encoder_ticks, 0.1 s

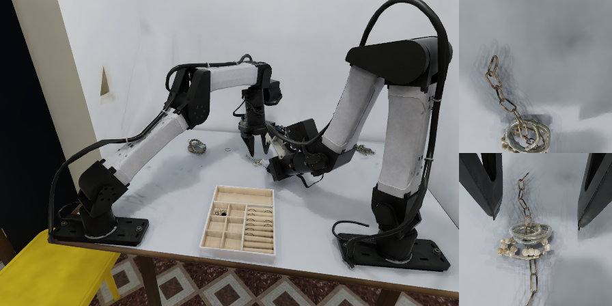R joints 41 100 21 43 3 3, 287 -76 14, 65 49 -58, 60 -80 -1, 3. L joints -40 155 150 -91 15 -68, 343 -38 41, -22 -14 -97, 47 -88 2, 43. Camera -425 -21 467, 87 9 -49, 10 -100 0
2511,3184,2290,2534,2085,2079,3,1590,3809,3760,1015,2219,1279,43

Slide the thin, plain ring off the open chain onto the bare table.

2514,3184,2290,2531,2084,2080,0,1592,3827,3748,1020,2222,1299,44
